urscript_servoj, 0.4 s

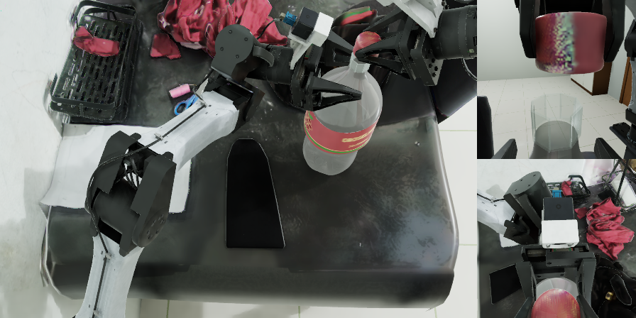R joints 11 105 129 -74 -46 -42, 380 -110 378, 30 79 -53, 94 -34 1, 34. L joints -31 132 103 56 74 -25, 387 -111 295, -28 -95 12, -96 28 0, 65. Camera -13 18 870, 42 7 -91, 3 -100 -7
servoj([0.1953, 1.8315, 2.2515, -1.2905, -0.8053, -0.7308]) # right
rq_move(163) # right
servoj([-0.5361, 2.3108, 1.7905, 0.9722, 1.2908, -0.4450]) # left
rq_move(80) # left

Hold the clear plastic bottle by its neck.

servoj([0.2049, 1.8535, 2.2383, -1.2776, -0.7816, -0.7251]) # right
rq_move(191) # right
rq_move(89) # left
